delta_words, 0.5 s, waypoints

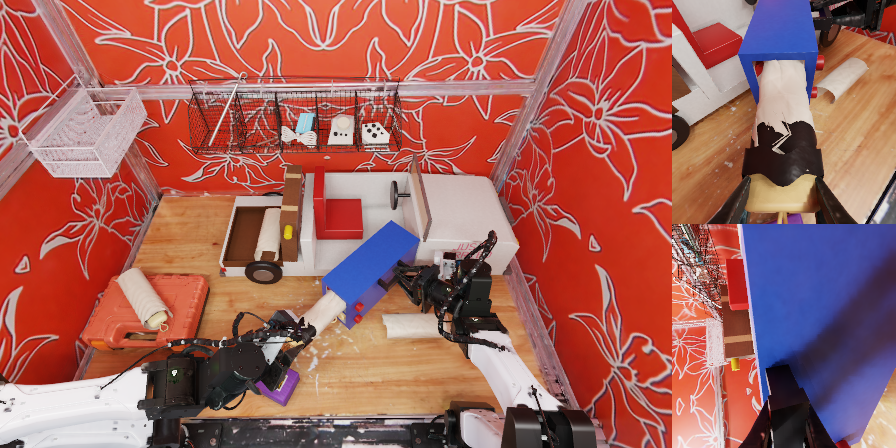R 139 695 435, -71 28 64, 20 96 -20, 21. L -98 692 277, 56 52 65, 73 6 -68, 42. Camera 874, -1 76 65, 100 1 0

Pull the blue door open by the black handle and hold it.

R right 1 up 1 near 2 tipleft 1 close 21 L right 45 down 10 away 51 cw 4 tipright 6 close 42
